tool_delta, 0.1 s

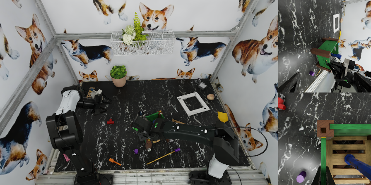R 17 777 363, -19 87 46, 93 1 37, 8. L -190 691 478, 85 50 17, 50 -87 4, 94. Camera 891, -1 76 64, 100 1 0

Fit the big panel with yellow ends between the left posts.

R496500498500501499492 L500500500500500500501
